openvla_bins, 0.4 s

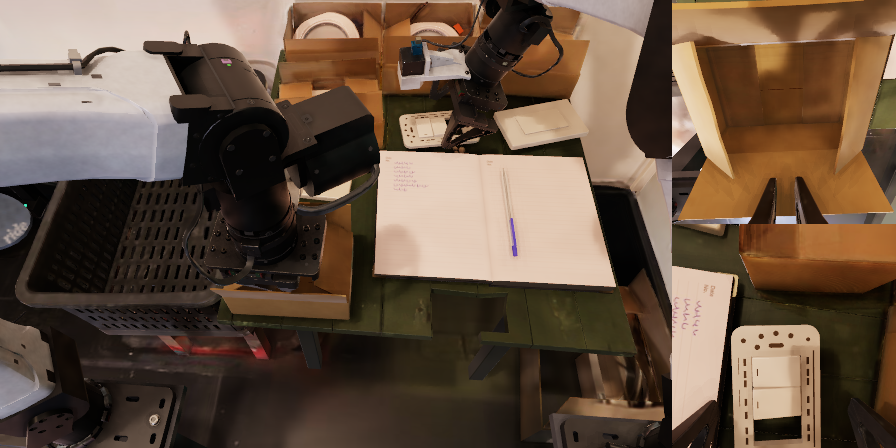R 160 -160 704, -37 49 79, -7 -86 50, 95. L -59 61 504, 4 54 84, 99 8 -10, 15. Camera 552, -4 -54 -84

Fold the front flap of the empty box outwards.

128 128 128 129 128 128 255 127 139 128 128 127 129 40
